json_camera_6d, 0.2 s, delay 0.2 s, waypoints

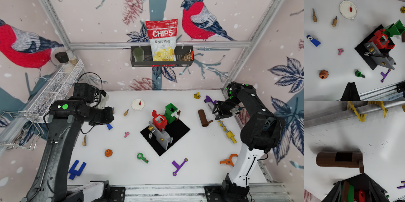R 411 94 812, -25 60 76, 1 79 -62, 45. L -191 80 594, 29 23 93, 95 -16 -26, 0. Camera 798, -1 -65 -76
{"right": {"position": [0.411, 0.094, 0.812], "rotation": [0.967, 0.149, 0.207, 0.012, 0.785, -0.619], "gripper": 0.045}, "left": {"position": [-0.191, 0.080, 0.594], "rotation": [-0.094, -0.960, 0.264, 0.953, -0.164, -0.255], "gripper": 0.000}}

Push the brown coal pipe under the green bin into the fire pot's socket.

{"right": {"position": [0.409, 0.100, 0.808], "rotation": [0.966, 0.155, 0.206, 0.016, 0.762, -0.648], "gripper": 0.044}, "left": {"position": [-0.210, 0.068, 0.598], "rotation": [-0.132, -0.969, 0.209, 0.970, -0.170, -0.175], "gripper": 0.000}}
